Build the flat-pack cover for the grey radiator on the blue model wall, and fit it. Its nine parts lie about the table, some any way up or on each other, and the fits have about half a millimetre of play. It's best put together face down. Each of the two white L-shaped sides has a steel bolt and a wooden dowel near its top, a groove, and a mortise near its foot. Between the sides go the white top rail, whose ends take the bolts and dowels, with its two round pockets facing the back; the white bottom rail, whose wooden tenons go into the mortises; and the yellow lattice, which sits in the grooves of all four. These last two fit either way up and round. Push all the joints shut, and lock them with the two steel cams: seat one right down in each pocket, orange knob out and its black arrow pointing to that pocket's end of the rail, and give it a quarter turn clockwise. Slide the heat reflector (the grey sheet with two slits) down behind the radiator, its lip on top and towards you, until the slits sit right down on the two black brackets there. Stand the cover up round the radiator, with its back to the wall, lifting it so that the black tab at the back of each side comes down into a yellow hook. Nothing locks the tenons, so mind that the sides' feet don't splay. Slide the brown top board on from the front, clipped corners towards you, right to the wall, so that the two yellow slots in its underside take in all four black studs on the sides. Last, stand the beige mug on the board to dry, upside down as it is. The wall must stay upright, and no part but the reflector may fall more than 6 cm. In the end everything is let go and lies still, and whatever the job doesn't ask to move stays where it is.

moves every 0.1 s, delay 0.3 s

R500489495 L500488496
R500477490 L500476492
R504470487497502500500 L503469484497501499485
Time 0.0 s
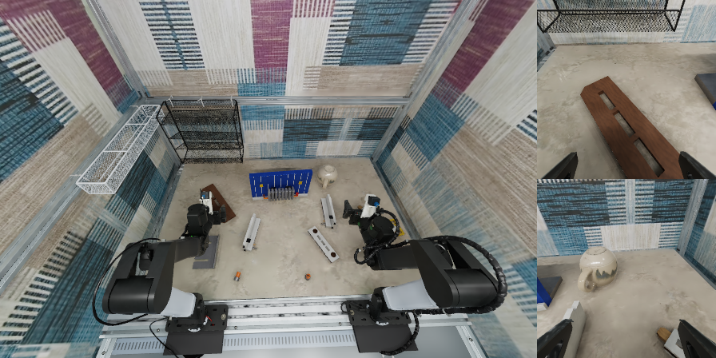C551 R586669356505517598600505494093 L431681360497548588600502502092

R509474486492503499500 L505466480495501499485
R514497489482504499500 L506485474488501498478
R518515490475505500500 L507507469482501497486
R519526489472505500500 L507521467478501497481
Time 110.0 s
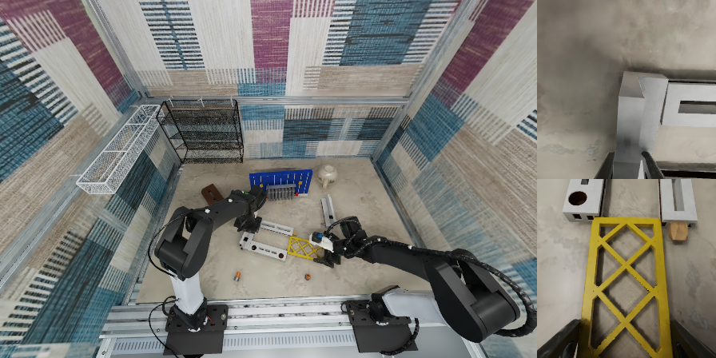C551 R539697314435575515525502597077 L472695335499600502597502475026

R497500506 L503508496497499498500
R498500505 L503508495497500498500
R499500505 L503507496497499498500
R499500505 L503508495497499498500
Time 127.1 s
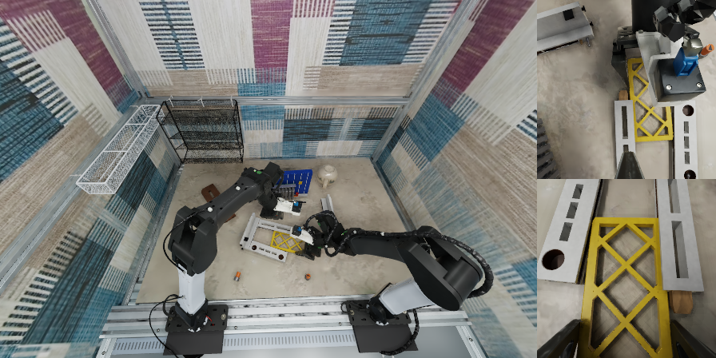C551 R522697321436575516524500597077 L506668335543590489470503405000

L494505475
L495508478
L496509478
L495515478
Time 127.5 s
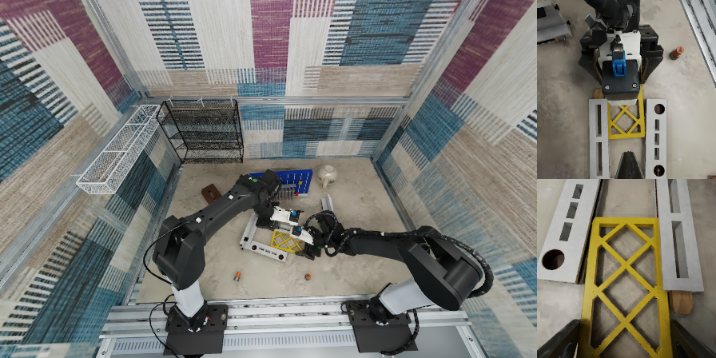C551 R522697321436575516524500597077 L502667324542590486470499405000

L494520477
L495525481
L497526486
L499529489503499498500
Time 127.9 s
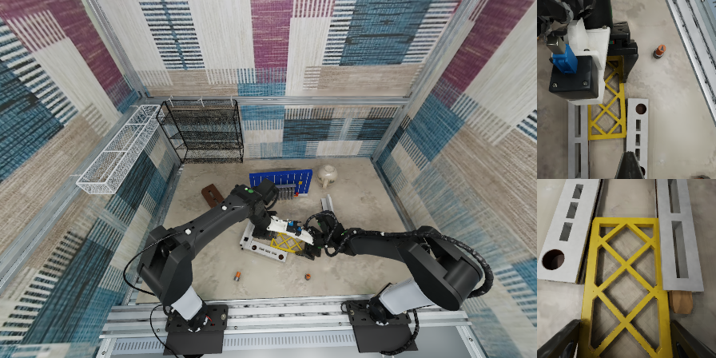C551 R522697321436575516524500597077 L499669315541590486470498404000

L499531490503499498500
L499529490503499498500
L501524494503499498500
L502520497503499498500
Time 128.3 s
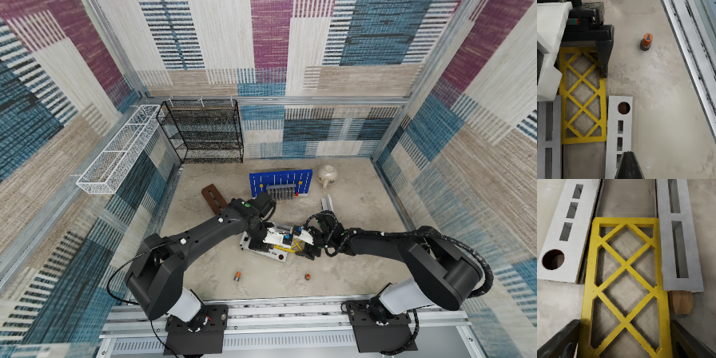C551 R522697321436575516524500597077 L496677308540590485471497404000

L502517498503500498500
L502515498502500498500
L502514498
L502513498
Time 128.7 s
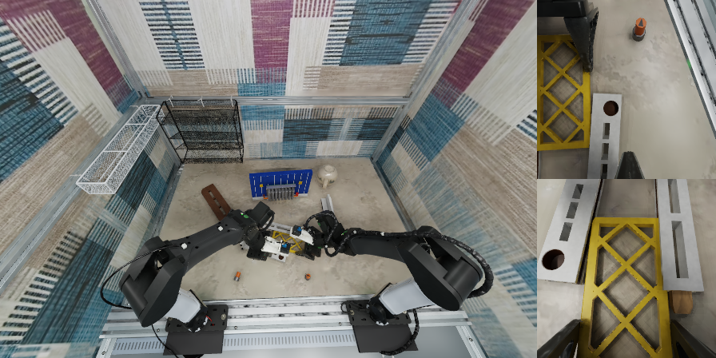C551 R522697321436575516524500597077 L494683305540590486472498404000

L501513497
L500513496
L501511497
L502509498
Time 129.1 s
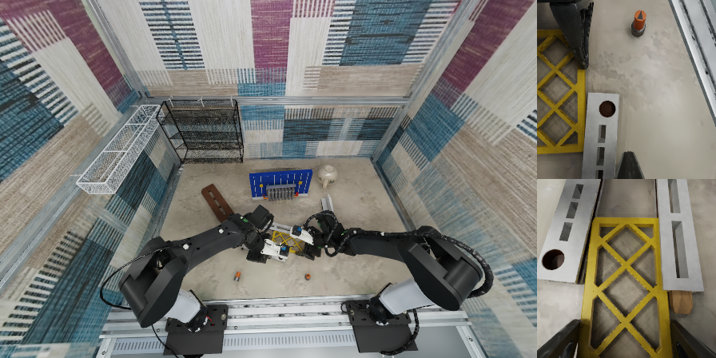C551 R522697321436575516524500597077 L494687304541590487472498404000

L502506500
L502506499
L501506499
L501506499
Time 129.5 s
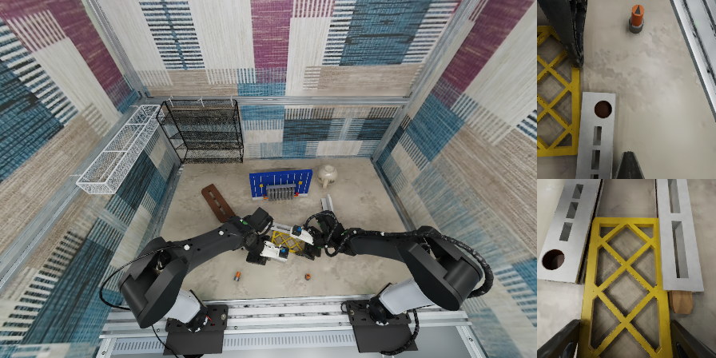C551 R522697321436575516524500597077 L494688303541590487472499404000

L501505499
L501503499
L501502500
hold
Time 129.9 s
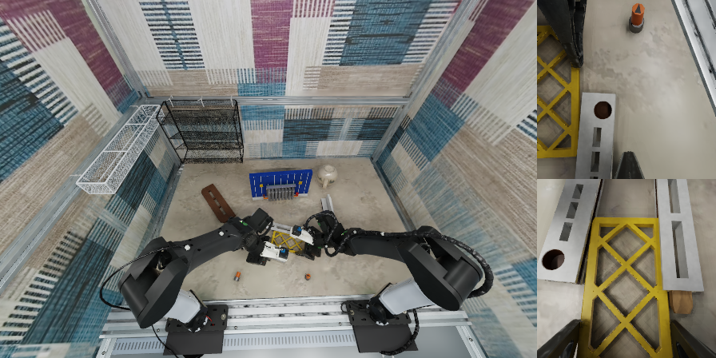C551 R522697321436575516524500597077 L494689303542590487472500404000

hold
L499507499
L499512499
L499517499
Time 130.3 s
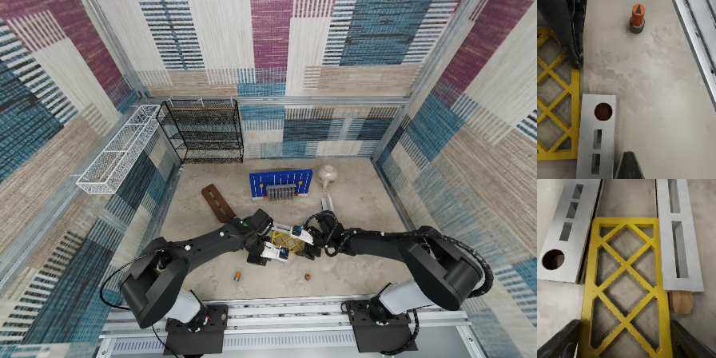C551 R522697321436575516524500597077 L494689303542590488472500404000

L500520500
L500520502
L500518504
L501512507
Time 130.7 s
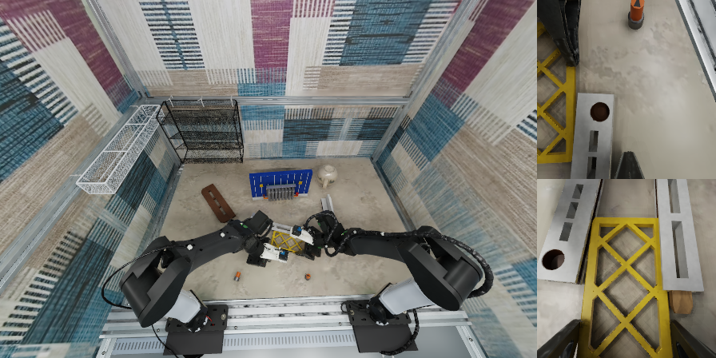C551 R522697321436575516524500597077 L494692303542590488472500404000

L502508509
L503505510
L503502511
L503500513
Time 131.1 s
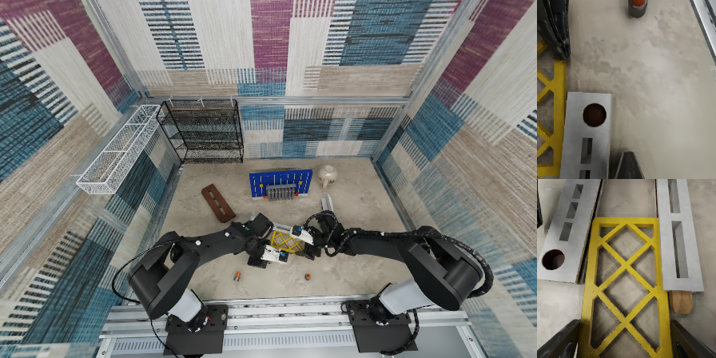C551 R522697321436575516524500597077 L494697303542590487472499404000

L503498512
L502499511
L502500509
L502500507
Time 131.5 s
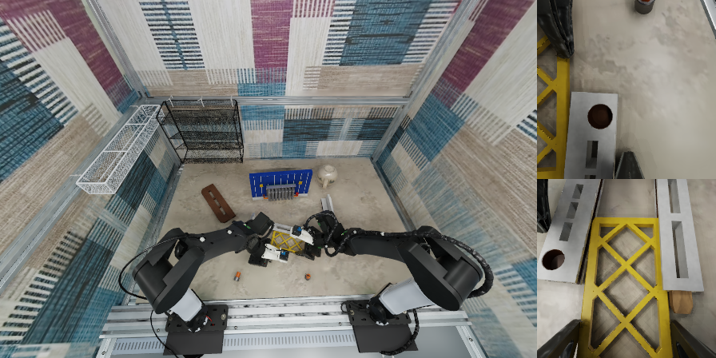C551 R522697321436575516524500597077 L495698305542590487472499404000

L501500505
L500500505
L500500505
L500498500
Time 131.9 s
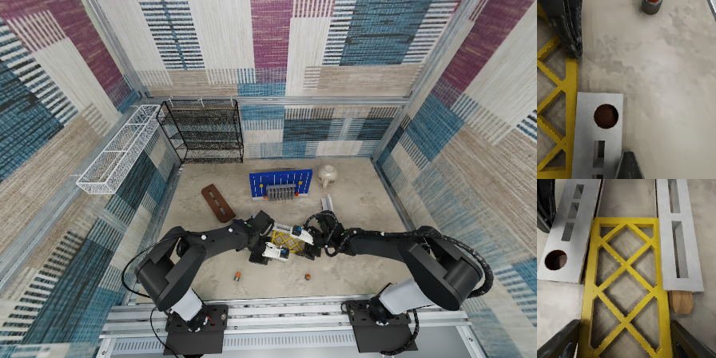C551 R522697321436575516524500597077 L495698306542590488472500404000

L499496493
L499486491
L498477491
L498468493
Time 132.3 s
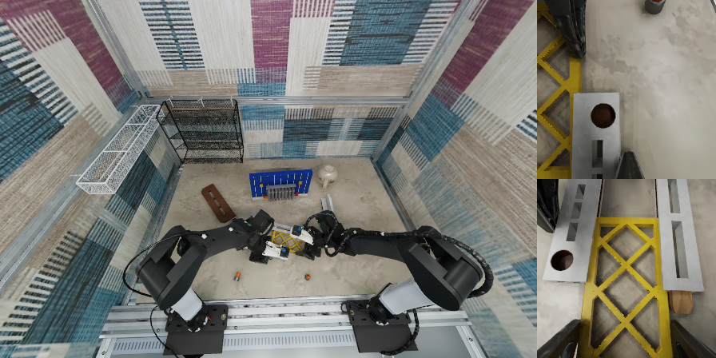C551 R522697321436575516524500597077 L495698307542590488472500404000

L499464494
L499474494
L497486491
L496495490497500502500
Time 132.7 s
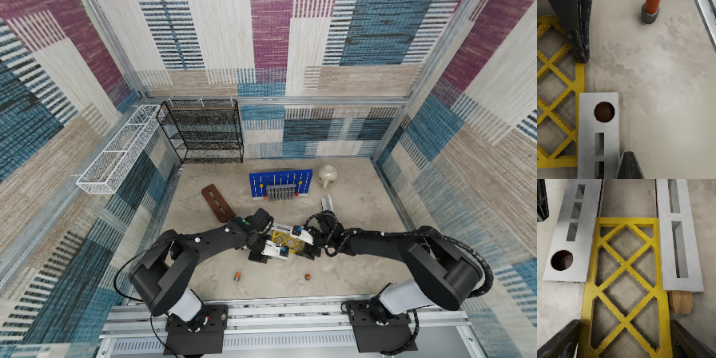C551 R522697321436575516524500597077 L495691307543590489472502404000

L497496492
L499495494
L499495495
L500495496
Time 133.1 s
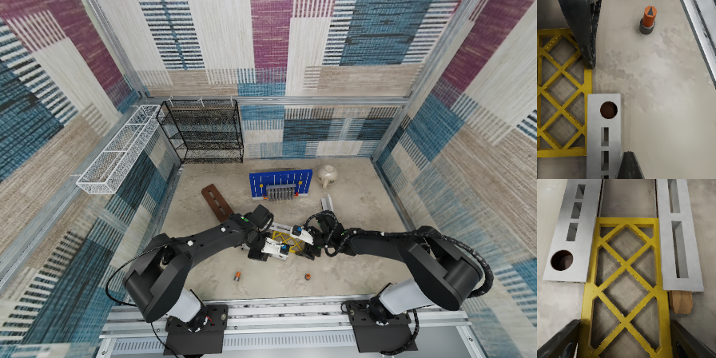C551 R522697321436575516524500597077 L495688306542590488472501404000

L501495498
L501497500
hold
hold
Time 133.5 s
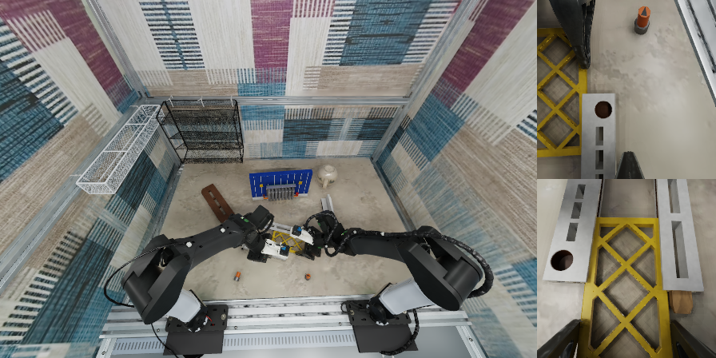C551 R522697321436575516524500597077 L495688305541590487472499404000

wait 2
L494495508498490503514
L488491515495480507509
L483486521493472510517
L478485524492466513510
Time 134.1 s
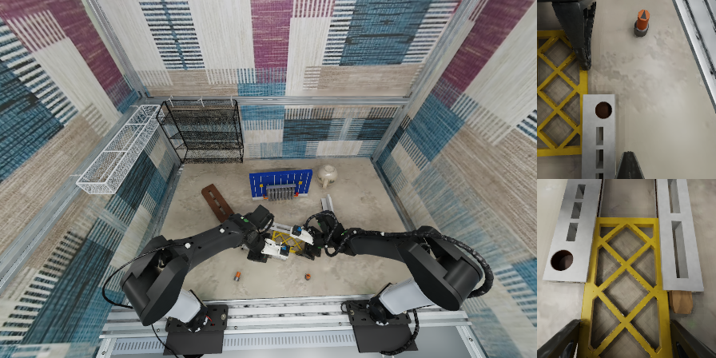C551 R522697321436575516524500597077 L495687305542590487472499404001

L476490520491468514514
L476495515491470513508
L476500514491471513512
L476503515491470514508
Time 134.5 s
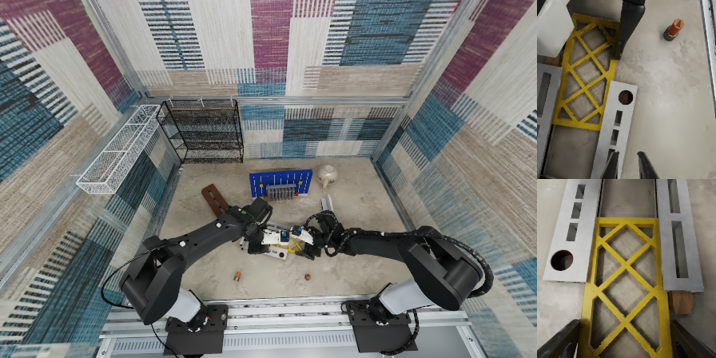C551 R522697321436575516524500597077 L493681312539592493497494400020

L477504517491470514508
L477505517492470513500
L477506516492470513506
L477506515493470512500
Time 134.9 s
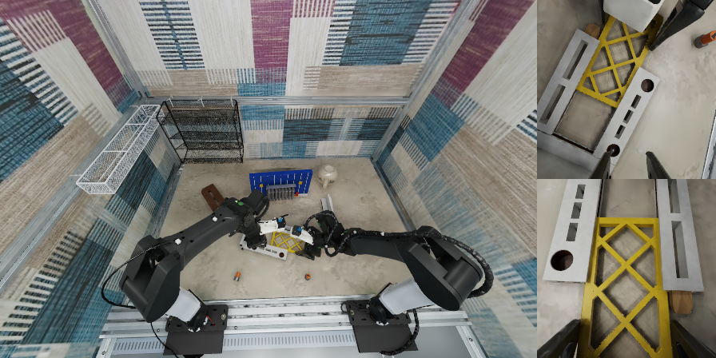C551 R522697321436575516524500597077 L488677317532595497525488404034

L477507517493470513500
L476507518494469513500
L476509517494470513500
L477510515495471512500
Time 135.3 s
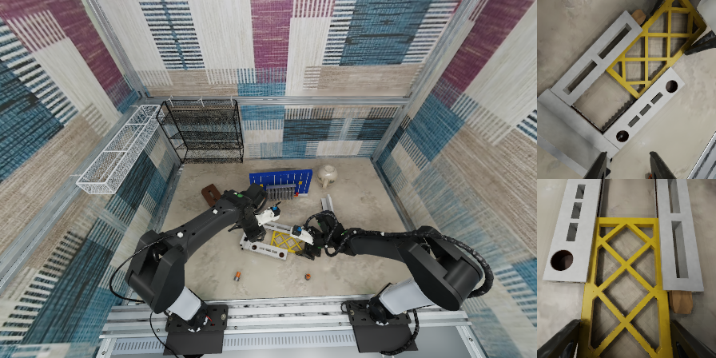C551 R522697321436575516524500597077 L483676323523597500555487418039

L475512517495469513500
L473513520496465513500
L473514522496464514500
L473515521497464514500
